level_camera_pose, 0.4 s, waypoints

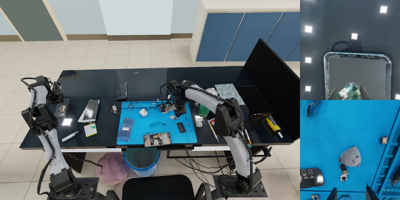R 152 775 528, -3 100 7, -16 -8 98, 33. L -646 799 652, -8 94 34, 99 5 9, 24. Camera 821, -2 77 64, 100 2 0
R538694382497600507484492598033 L338700413492594534599505509024

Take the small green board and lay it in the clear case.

R539697381498600505486495599032 L339700413492594533599505509022
